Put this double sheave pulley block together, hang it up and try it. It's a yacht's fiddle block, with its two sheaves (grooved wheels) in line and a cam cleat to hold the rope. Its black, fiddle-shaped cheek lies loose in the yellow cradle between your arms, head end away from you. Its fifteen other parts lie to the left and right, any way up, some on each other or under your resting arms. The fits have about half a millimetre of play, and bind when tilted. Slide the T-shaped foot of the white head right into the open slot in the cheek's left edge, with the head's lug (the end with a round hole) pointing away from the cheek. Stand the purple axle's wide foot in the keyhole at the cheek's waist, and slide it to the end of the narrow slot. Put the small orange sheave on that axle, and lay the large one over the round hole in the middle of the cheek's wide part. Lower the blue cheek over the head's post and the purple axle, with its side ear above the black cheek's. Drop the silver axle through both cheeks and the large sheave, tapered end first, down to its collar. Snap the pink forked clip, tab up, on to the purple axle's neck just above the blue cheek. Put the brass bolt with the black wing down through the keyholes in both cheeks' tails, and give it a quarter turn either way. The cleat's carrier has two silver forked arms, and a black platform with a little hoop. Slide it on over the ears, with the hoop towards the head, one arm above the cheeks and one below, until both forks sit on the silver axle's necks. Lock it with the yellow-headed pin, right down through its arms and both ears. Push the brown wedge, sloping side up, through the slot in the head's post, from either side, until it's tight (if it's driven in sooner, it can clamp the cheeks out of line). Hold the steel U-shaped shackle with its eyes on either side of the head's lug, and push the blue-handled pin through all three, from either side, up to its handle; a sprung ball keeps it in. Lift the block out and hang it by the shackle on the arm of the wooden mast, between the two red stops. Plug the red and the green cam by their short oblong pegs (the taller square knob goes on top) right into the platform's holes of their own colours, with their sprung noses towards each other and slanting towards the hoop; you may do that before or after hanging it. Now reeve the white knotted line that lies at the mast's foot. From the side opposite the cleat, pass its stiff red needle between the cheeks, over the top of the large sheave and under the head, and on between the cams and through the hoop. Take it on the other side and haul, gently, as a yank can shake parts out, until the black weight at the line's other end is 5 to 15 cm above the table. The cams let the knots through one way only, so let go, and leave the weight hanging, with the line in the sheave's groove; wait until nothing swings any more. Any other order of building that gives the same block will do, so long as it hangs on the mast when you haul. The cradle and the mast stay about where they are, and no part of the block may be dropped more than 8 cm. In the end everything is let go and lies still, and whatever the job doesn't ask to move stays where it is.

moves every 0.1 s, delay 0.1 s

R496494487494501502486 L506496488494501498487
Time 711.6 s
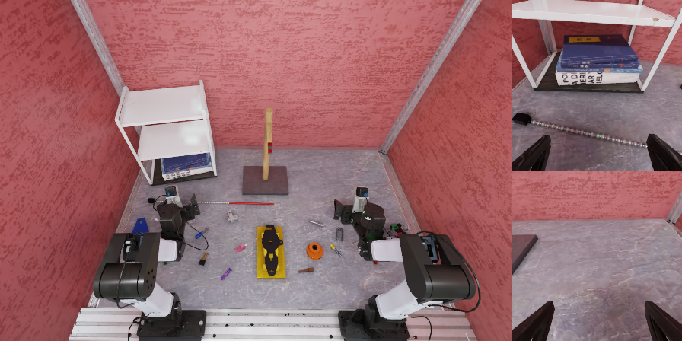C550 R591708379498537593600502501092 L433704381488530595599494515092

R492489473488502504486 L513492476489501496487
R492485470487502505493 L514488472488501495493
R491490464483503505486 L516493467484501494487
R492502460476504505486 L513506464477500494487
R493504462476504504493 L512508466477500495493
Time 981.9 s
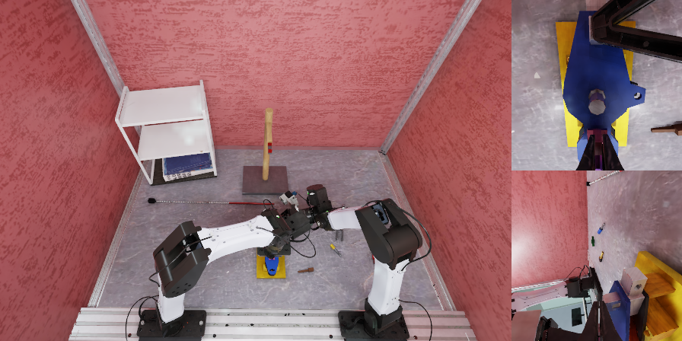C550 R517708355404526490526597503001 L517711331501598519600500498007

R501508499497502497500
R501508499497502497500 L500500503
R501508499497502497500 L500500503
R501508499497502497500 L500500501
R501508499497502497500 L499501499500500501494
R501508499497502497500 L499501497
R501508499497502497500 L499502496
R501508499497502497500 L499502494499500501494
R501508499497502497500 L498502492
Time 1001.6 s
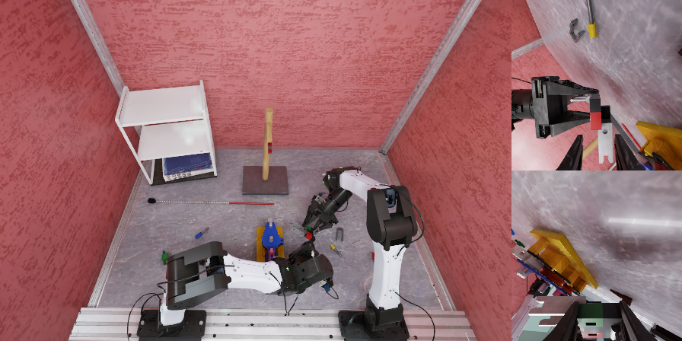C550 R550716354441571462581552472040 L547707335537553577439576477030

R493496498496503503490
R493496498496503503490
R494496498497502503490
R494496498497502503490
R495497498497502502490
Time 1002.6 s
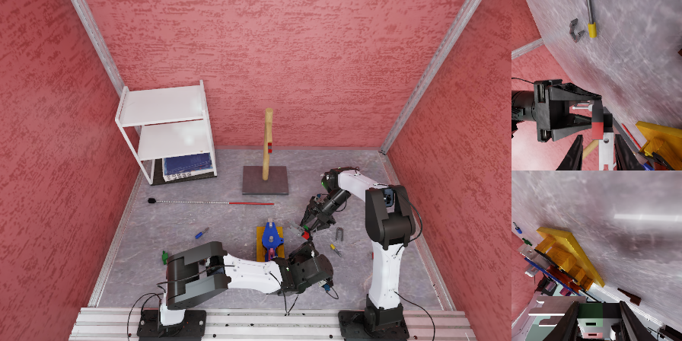C550 R548715353438568461578553468040 L547707335537553577439576477030

hold
L501502505499499501500
L501504510
L504506512498500501500
L507503514
L509500514498501499500
L511499512
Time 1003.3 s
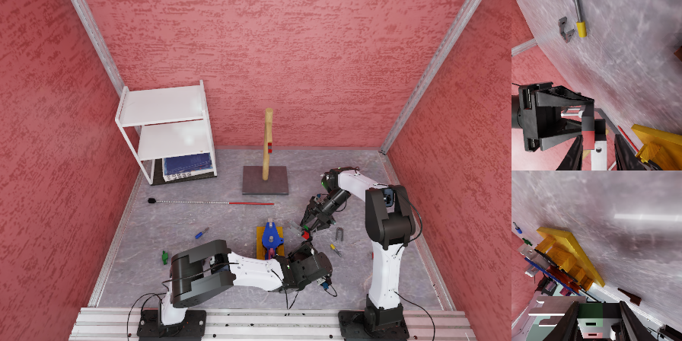C550 R548715353438568461578553468040 L546711338535555576438574474030

L510497509
L509497508
L509497508
L510496509
L511496510
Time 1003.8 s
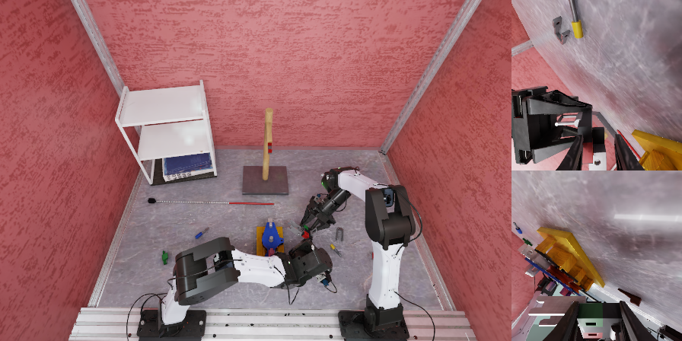C550 R548715354438568461578554468040 L547713339535557575437573474030

L511497512
R501500498 L510496514
R501499497 L508495513
R500498496 L506494512
R500498495497500500490 L506493511
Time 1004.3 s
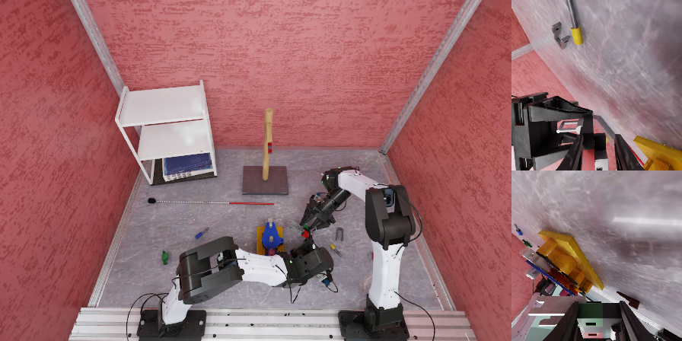C550 R548716355438569463579554470040 L549715340536557574436573474030

R500498495497500500490 L505493511501499497500
R500498495497500500490 L505493511501499498500
R500498495497500500490 L505493511502499498500
R500498495497500500490 L503493510
R499498494497500500490 L502494509502499498500
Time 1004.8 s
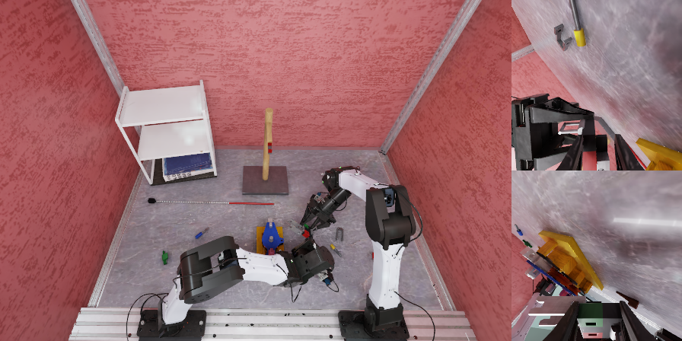C550 R549715355438569463579554470040 L550714341536557574436573475030

R498498493496500500490 L501494508501499498500
R498499493496500500490 L501494507501498497500
R498499492496500500490 L501494507501498497500
R498499492496500500490 L501494507502498497500
R498498492496500500490 L501494507502498497500
R498499492496500500490 L501494507502498497500
R498499492496500500490 L501494507502498497500
R498498492496500500490 L501494507502498497500
R498499492496500500490 L501494507502498497500
R498498492496500500490 L501494507502498497500
R498499492496500500490 L501494507502498497500
R498499492496500500490 L501494507502498497500
R498499492496500500490 L501494506502498497500
R498498492496500500490 L501494507502498497500
R498498492496500500490 L501494507502498497500
R498499492496500500490 L501494507502498497500
R498499492496500500490 L501494506502498497500
R498499492496500500490 L501494507501498497500
R498499492496500500490 L501494507502498497500
R498498492496500500490 L501494507502498497500
R498498492496500500490 L501494506502498497500
R498498492496500500490 L501494507502498497500
R498499492496500500490 L501494507502498497500
R498499492496500500490 L501494506502498497500
R498498492496500500490 L501494506502498497500
R498498492496500500490 L500490499502498497500
R498498492496500500490 L498487493501499497500
R498498492496500500490 L498486493501498497500
R498498492496500500490 L495483488501498497500
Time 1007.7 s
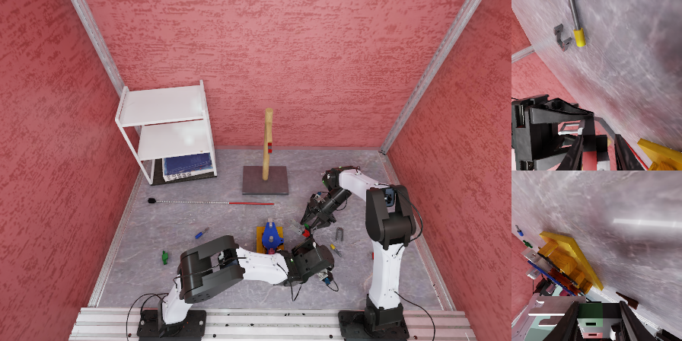C550 R549715355438569463579554470040 L550714341536557573436573475030

R498499493496500500490 L492480484501499497500
R498499495 L490477480
R498501499 L488476479501499498500
R501504508504501500490 L489481481
R504507516508502500490 L489489483
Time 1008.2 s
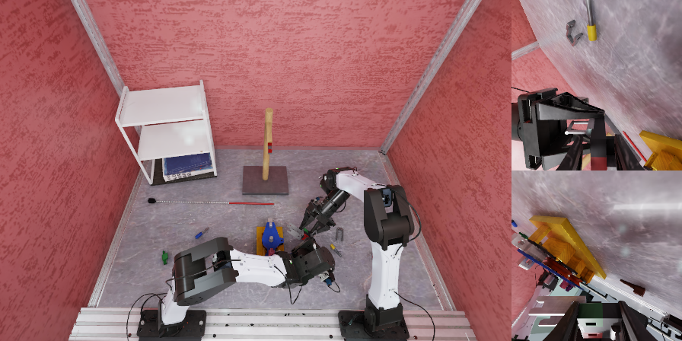C550 R547713349439565455579551465040 L549709339537555575439575475030

R504507517509501500490 L490496484
R503507516509500500490 L491498485
R503506514508500500490 L492497485
R502505511507500499490 L492496486
R501504508505499499490 L494496488
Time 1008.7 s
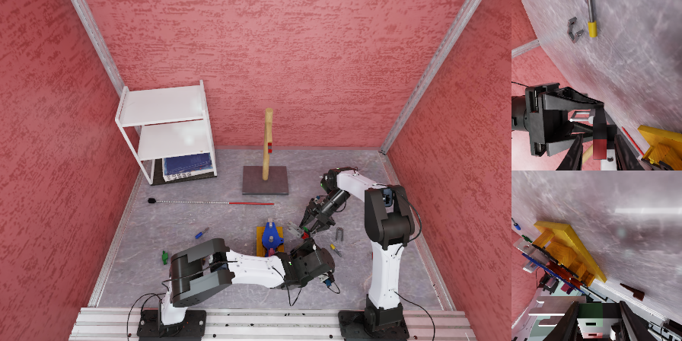C550 R547714352437566459578553467040 L547708337536556575438574475030

R501502504503499499490 L496496493
R501501502 L498499498
L499502499
L499502500
hold
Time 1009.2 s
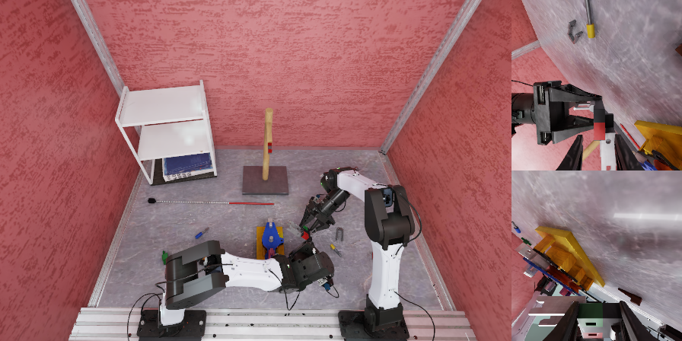C550 R548715353438568460579553468040 L546707335536556575438574475030

hold
hold
hold
hold
hold
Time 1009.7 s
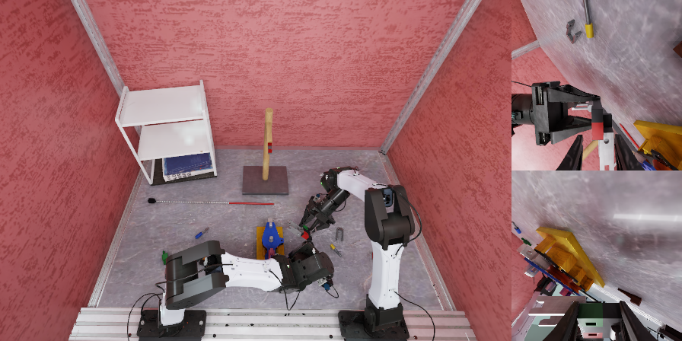C550 R548715353438568461579553469040 L546707335536556575438574475030

hold
L502503506501500499500
L503506512502499498500
L505509515502500498500
L506512516502500499500
L505514513
L505517510
L506515509
